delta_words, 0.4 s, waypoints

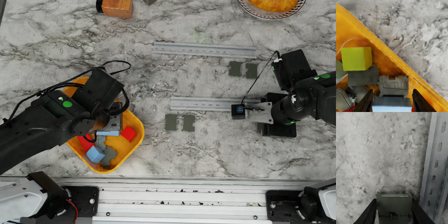R 210 696 186, -18 98 1, 5 0 100, 46. L -191 674 208, 0 95 31, 100 0 -1, 55. Camera 712, -5 95 30, 100 5 0

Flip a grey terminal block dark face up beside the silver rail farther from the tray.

R right 0 close 10 L right 1 down 13 away 4 tipaway 0 open 1
